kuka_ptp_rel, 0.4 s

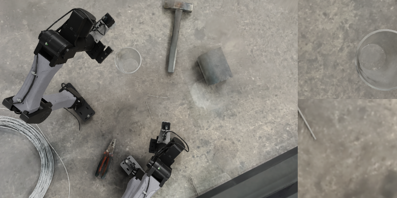R joints 9 58 39 -50 -13 -30, 205 -154 102, 29 29 -91, 66 -75 -3, 6. L joints 11 77 98 -84 5 10, 274 273 313, 45 1 -89, 0 -100 0, 92. Camera 241 -27 1134, 3 4 -100, 76 -65 0

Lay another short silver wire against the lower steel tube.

R: PTP_REL {A1 3.26, A2 6.15, A3 3.04, A4 0.69, A5 -3.19, A6 -7.82}
R: GRIP(5.8)
